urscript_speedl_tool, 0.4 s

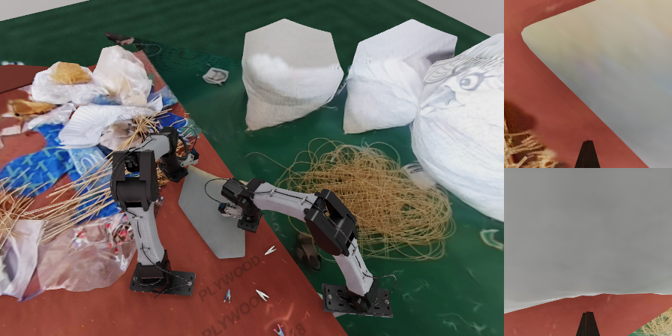R 10 913 364, -1 100 1, 29 -1 96, 0. L -282 917 552, 0 100 0, 71 0 -70, 0. Camera 940, 2 83 56, 100 -2 0

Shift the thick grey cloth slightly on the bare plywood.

speedl(in_tool([0.000, 0.000, 0.000, 0.00, 0.01, 0.00]), a=5) # right
rq_move(255) # right
speedl(in_tool([0.001, -0.001, 0.000, 0.00, 0.00, 0.00]), a=5) # left
rq_move(255) # left
